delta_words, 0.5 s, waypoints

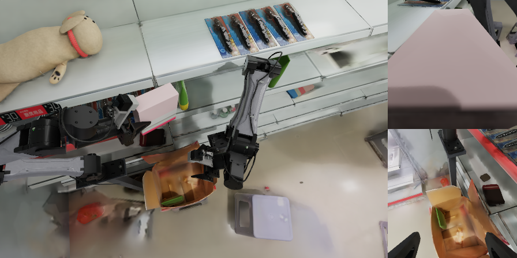R 4 696 140, -81 58 -1, 2 5 100, 81. L -160 509 253, 72 45 53, 58 5 -82, 47. Camera 816, 0 92 39, 100 0 0

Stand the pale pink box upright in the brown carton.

R right 21 up 48 away 29 tipaway 3 cw 6 tipleft 1 open 1 L right 18 down 64 near 32 cw 20 tipright 1 close 44
